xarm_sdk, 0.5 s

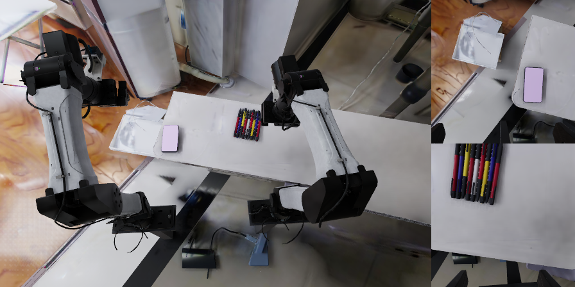R 234 -214 204, 22 -1 -97, -10 -100 -1, 60. L 280 269 304, 47 -2 -88, -1 -100 2, 95. Camera -159 -13 841, 46 -1 -89, -5 -100 -1
right.set_servo_cartesian([234.5, -214.2, 203.8, -179.5, -13.0, -5.8])
right.set_gripper_position(543)
left.set_servo_cartesian([280.3, 269.2, 303.9, 179.0, -28.1, -0.2])
left.set_gripper_position(850)

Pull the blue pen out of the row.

right.set_servo_cartesian([212.9, -185.4, 152.9, -179.9, -6.7, -12.1])
